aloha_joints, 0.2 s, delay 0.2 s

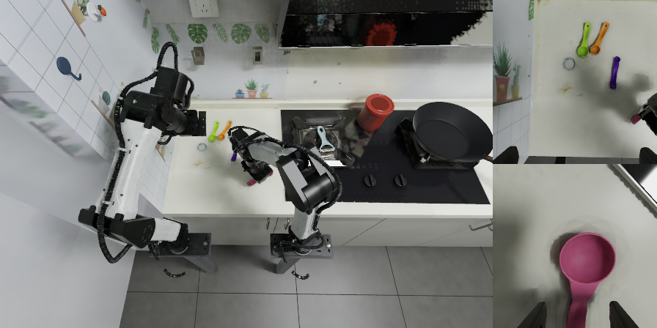R joints 35 99 60 -51 11 84, 258 -68 28, 12 -15 -98, -75 -66 1, 50. L joints -16 77 99 -84 -7 -15, 275 152 303, 48 -1 -88, 1 -100 2, 94. Camera -168 -45 887, 48 3 -88, 2 -100 -2
[-0.279, 1.346, 1.728, -1.465, -0.122, -0.263, 1.00, 0.608, 1.728, 1.053, -0.884, 0.186, 1.461, 0.54]

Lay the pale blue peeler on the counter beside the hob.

[-0.279, 1.346, 1.728, -1.465, -0.122, -0.263, 1.00, 0.351, 1.646, 1.210, -1.051, 0.134, 0.928, 0.60]
